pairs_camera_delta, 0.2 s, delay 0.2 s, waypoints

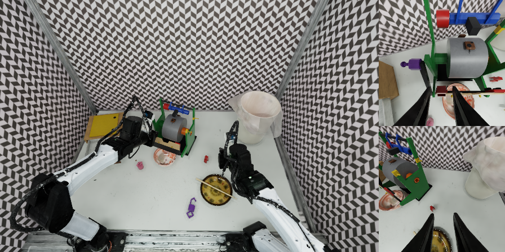R 153 100 787, -13 -35 93, 99 -14 9, 35. L -173 31 873, 31 -18 93, 92 29 -25, 40. Camera 887, -1 -63 -78

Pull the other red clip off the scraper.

R: position x=-1 y=+0 z=+0 rotation rx=-0.5 ry=-0.1 rz=+0.0 grip=+1 | L: position x=+2 y=+0 z=+10 rotation rx=-0.1 ry=+0.0 rz=+0.1 grip=+1
